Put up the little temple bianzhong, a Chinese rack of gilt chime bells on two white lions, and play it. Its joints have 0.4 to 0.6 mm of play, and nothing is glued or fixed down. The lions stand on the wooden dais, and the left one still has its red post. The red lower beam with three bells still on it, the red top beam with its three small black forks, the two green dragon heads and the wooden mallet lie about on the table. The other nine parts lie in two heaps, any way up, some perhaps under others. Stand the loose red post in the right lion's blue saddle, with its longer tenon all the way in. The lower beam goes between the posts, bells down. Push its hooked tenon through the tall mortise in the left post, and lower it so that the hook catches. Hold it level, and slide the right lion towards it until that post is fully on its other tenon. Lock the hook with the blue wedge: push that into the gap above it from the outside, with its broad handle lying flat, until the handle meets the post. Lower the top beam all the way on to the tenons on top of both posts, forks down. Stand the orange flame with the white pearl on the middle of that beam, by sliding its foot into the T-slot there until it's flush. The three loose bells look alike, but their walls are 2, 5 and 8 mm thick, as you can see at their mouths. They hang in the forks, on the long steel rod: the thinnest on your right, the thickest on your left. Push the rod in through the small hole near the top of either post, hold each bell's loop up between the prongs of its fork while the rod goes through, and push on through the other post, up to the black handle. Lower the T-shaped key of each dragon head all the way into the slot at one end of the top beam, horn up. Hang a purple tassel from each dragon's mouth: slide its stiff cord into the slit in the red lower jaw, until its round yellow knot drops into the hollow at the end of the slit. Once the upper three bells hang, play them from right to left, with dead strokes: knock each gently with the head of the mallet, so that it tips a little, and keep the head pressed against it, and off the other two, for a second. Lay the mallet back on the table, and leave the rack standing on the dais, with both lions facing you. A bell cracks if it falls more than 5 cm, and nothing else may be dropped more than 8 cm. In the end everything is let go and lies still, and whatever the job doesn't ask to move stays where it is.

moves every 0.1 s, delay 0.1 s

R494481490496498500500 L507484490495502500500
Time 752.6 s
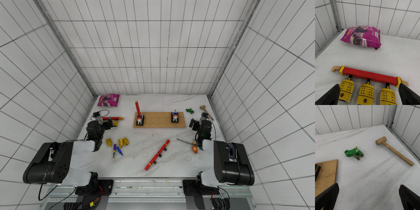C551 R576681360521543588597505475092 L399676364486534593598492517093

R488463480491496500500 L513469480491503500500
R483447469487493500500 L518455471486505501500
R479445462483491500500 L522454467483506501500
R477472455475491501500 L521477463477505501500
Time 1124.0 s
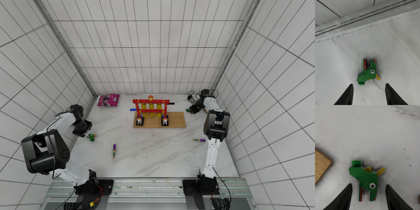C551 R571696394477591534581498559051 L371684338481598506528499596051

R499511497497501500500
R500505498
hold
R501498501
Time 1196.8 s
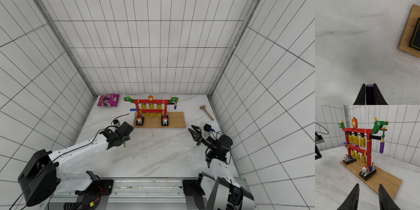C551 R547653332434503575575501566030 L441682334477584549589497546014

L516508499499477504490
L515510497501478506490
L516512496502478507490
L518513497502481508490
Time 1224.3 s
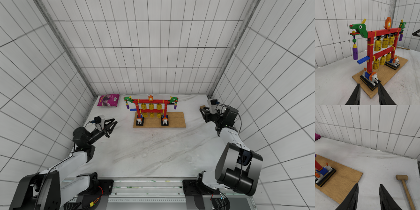C551 R578654370467537587594502535035 L431652338567503574574498433030

R527526522482507490500 L499509475
R529529522480507489500 L500503488
R523526516483505491500 L500500497
R523530513481505490500
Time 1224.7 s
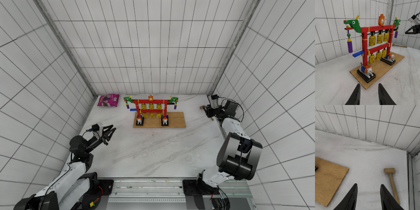C551 R586658377476551583596498529035 L431653333567503574574498433030

R524533511478504489500
R527535512476503487500 L500497499
R528537508475502487500 L500497499
R525540500473501487500 L500497499
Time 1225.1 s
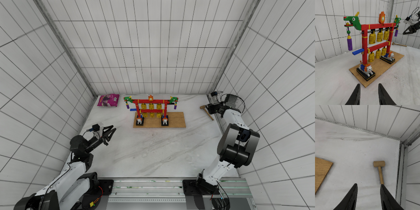C551 R595665383487567573597492525035 L431654333567504574574498433030

R522539496473500487500 L500496500
R514531492479499491500 L500497500
R510528489480498492500 L500497500
R509526488481497493500 L500498501
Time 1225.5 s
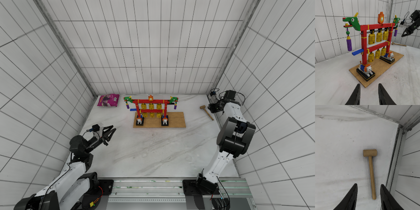C551 R602673383495581558596487526035 L431653333568504573574499432030

R510524492482497493500 L500498501
R506521492485497495500
R503520491486497496500
R502517491487497496500
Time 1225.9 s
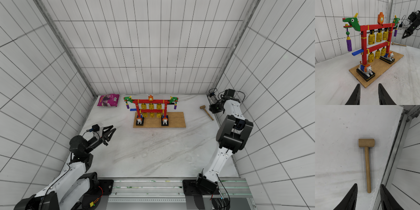C551 R606677382500588547594484529035 L431653333568504573574499432030

R503516493488497496500
R503516492489497497500
R502517492488497497500
R502517492488497497500
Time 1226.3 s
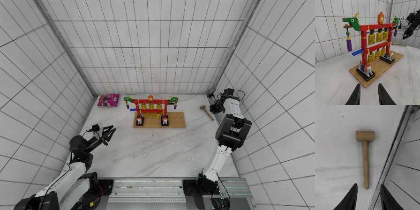C551 R608679381503591541593483532035 L431653333568504573574499432030

R501514493491497498500
R498512493493498500500
R497510494494498501500
R496509496495498501500
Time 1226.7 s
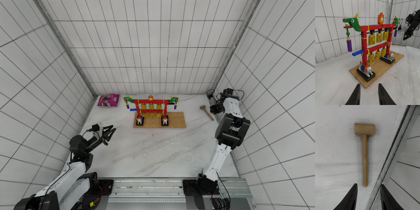C551 R608681380505593536593482533035 L431653333568504573574499432030

R497508497496498501500
R497509497496499501500
R497508498497499501500
R497505499
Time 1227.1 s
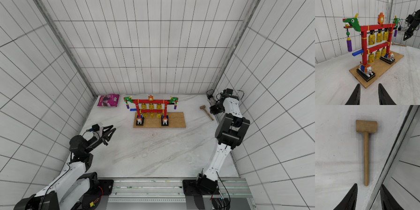C551 R608682380504594534592484535035 L431653333568504573574499432030

R498501500
hold
hold
hold
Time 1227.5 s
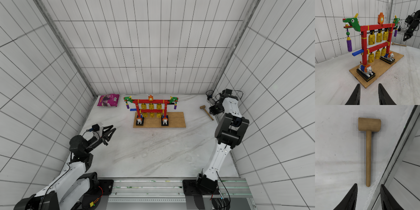C551 R608683380503594533592484535035 L431653333568504573574499432030

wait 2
R501512504
R501522506
R501523507
R501527506499500501500
R500525505
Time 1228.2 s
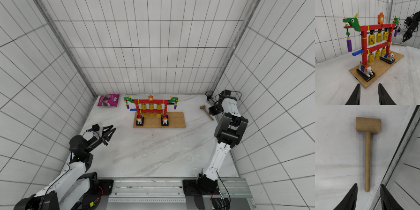C551 R608689381503595532592485536035 L431653333568504573574499432030

R500520504
R500517504
R500515503
R499516503
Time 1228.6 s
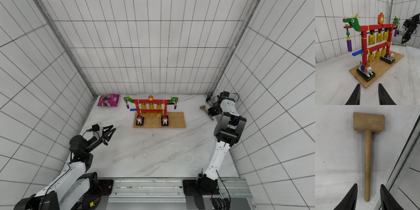C551 R609692383503594533592484536035 L431653333568504573574499432030

R499516501
R498516500
R498516500
R499516500
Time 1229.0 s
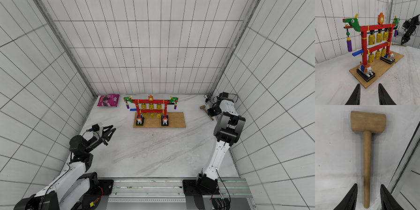C551 R609694383503594533592484536035 L431653333568504573574499432030

R499516500
R499513499
R498510499
R498508499
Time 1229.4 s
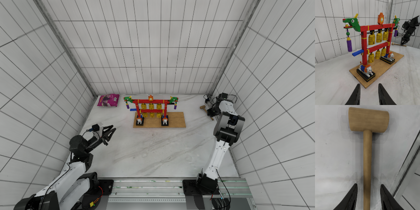C551 R609696384503594533592484536035 L431653333568504573574499432030

R498508498
R498508498
R499507498
R499504499
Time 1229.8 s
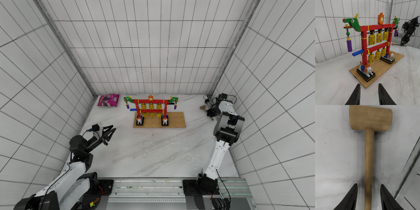C551 R608698383503595532592485536035 L431653333568504573574499432030

R500502500
hold
hold
hold
